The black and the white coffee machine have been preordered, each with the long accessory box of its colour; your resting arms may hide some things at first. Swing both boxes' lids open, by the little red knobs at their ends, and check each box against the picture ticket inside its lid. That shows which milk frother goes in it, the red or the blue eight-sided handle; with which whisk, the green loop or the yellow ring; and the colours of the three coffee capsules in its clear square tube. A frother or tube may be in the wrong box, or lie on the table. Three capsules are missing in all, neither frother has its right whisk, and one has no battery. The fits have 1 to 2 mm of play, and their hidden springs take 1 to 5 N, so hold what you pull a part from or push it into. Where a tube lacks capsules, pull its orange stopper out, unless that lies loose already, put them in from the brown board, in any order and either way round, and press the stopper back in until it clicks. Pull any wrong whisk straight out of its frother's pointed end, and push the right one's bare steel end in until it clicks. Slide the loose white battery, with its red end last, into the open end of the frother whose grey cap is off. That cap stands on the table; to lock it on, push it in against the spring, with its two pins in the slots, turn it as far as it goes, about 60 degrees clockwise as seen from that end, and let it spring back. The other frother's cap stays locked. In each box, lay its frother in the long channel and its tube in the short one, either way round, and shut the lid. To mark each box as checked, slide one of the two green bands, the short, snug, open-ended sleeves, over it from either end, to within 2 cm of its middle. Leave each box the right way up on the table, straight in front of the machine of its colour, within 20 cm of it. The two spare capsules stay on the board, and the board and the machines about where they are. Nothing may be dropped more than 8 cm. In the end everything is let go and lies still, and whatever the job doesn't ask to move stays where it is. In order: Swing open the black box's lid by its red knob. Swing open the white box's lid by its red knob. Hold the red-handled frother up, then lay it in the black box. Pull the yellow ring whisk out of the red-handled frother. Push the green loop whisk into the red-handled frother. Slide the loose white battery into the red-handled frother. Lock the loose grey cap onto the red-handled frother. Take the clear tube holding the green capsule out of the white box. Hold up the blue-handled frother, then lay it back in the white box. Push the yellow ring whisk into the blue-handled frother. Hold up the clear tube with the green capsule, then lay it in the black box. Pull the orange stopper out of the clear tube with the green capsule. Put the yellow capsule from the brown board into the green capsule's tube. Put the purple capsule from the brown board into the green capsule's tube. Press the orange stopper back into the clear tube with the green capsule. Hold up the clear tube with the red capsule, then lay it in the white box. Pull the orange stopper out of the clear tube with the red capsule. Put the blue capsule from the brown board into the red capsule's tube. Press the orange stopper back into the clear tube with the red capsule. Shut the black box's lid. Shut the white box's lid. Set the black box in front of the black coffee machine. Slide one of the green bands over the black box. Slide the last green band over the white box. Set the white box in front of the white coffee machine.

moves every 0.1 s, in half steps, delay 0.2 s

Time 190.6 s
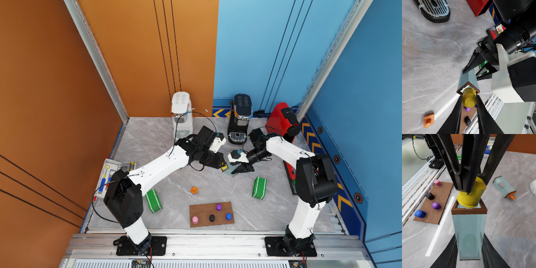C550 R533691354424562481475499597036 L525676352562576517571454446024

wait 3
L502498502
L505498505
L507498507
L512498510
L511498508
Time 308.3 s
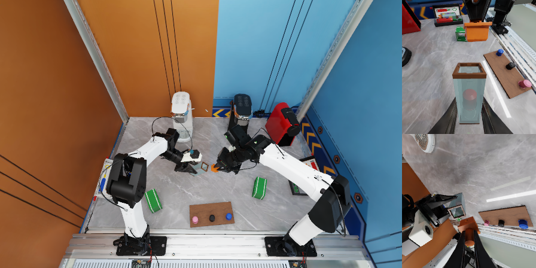C550 R516675346451587505579547461015 L495692353577560479474500403037

R546548484507456458490
R546548484507456458490
R548548482505454459490
R548548482505454459490
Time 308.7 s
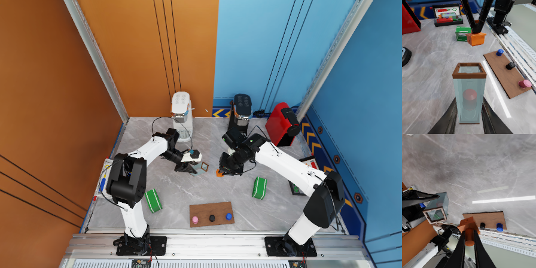C550 R522682344466594500592534479015 L495692353577560479474500403037

R545550481505454457490
R549564478505454457490
R552580473505452455490
R555596475502460459490
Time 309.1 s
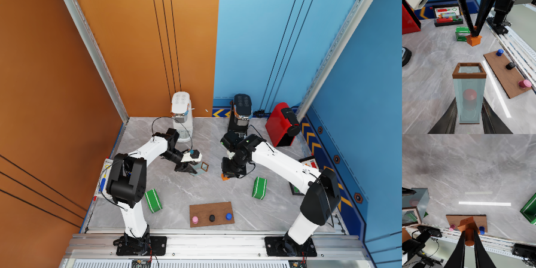C550 R528688342481598499598519500015 L495692353577560479474500403037

R544592483503468467490
R531580493504476475490
R522566498505480481490
R512546502504486487490
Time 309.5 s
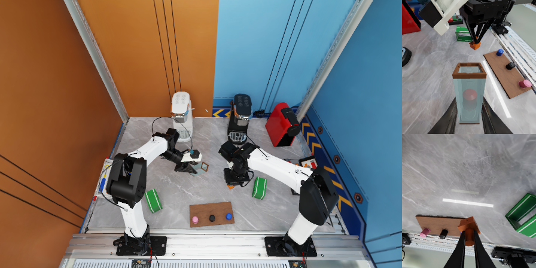C550 R534700338495600497599505513015 L495692353577560479474500403037

R508542501502490489490
R504538499501492492490
R506540497500494490490
R505538495498494490490
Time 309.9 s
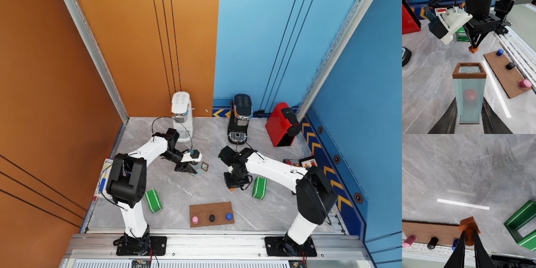C550 R535705339497600500598503518015 L495692353577560479474500403037

R505536495498496490490
R505530495499496492490
R507528495499496492490
R507530493497496492490
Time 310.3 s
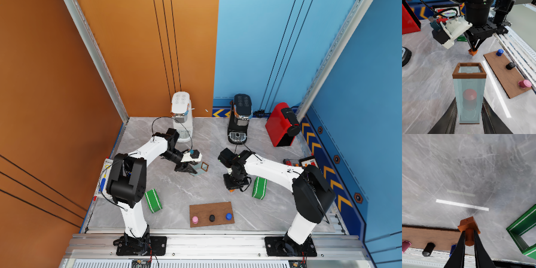C550 R535709339497600500598503519015 L495692353577560479474500403037

R507530493496496490490
R507526493496498490490
R507522493496498490490
R507516493496498490490
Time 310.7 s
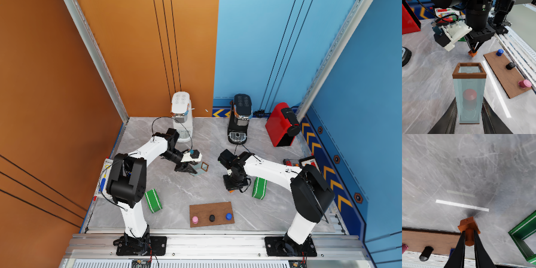C550 R535710339497600500598503519015 L495692353577560479474500403037

R509516491496498490490
R509516491496498490490
R509514491496498490490
R509514491497498492490
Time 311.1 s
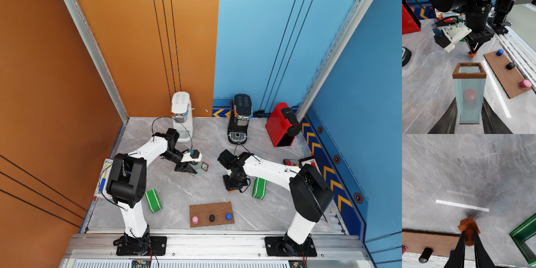C550 R535711339497600501598503519015 L495692353577560479474500403037

R507508493497498494490
R507504495
R504500497
R504500497
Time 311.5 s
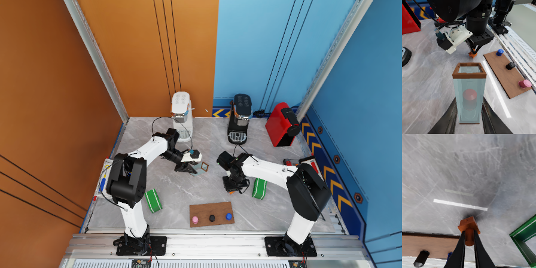C550 R535713339500600500598500520015 L495692353577560479474500403037

hold
hold
hold
hold
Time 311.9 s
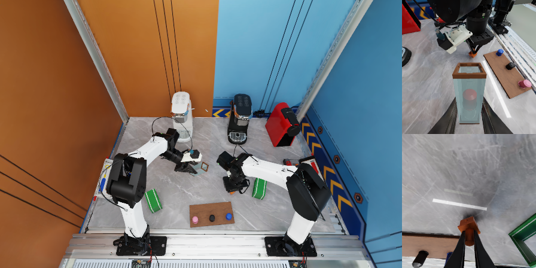C550 R536713338501600499598499521015 L495692353577560479474500403037

hold
R498500500500500500531
R498500500500500500531
R498500500500502500525
hold
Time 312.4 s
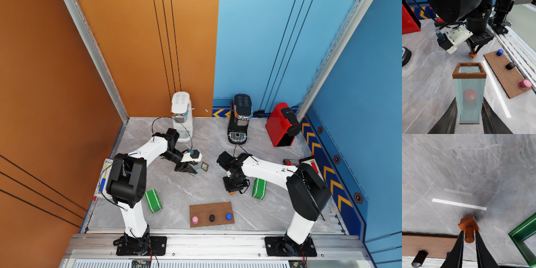C550 R536713338501600499598499521043 L495692353577560479474500403037

hold
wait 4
R500466500
R500434500502500502500
R493410483511486506500
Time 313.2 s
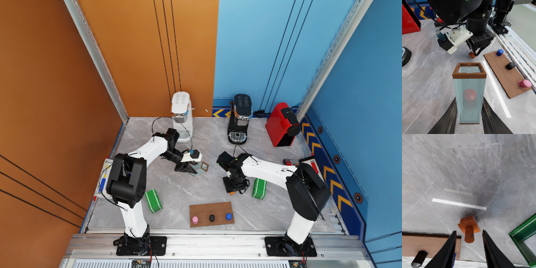C550 R536712338502600498598499521045 L495692353577560479474500403037

R490396465520476511500
R490420437525464514500
R490452425527458516500
R493488420528456512500
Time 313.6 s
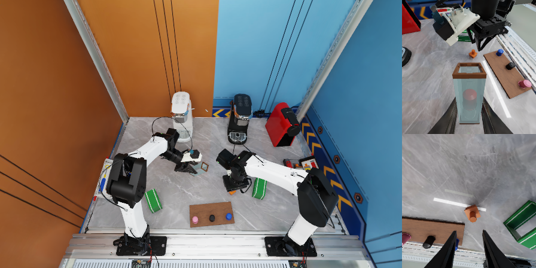C550 R533699334496600506596502529045 L495692353577560479474500403037

R484498428531456515500
R474494441536458521500
R470488452534462523500
R473486470530472522500
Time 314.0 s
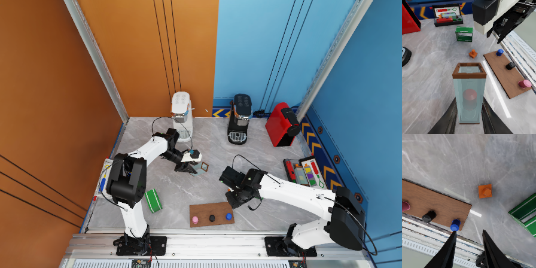C550 R534699317490599514586501552045 L495692353577560479474500403037

R475500486523480519500
R481510493521484515500
R483516495518486513500
R479512497517488516500
